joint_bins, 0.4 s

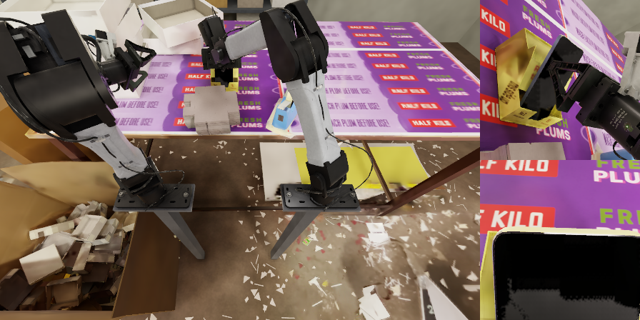R joints 37 129 95 -4 29 19, 526 60 117, 84 2 -54, 5 -100 3, 92. L joints 33 77 39 4 64 -25, 345 271 205, 79 -56 -25, -16 -58 80, 91. Camera -244 -1 557, 57 -1 -82, 0 -100 1

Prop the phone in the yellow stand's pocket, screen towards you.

129 122 129 120 131 129 255 128 128 128 128 128 128 255
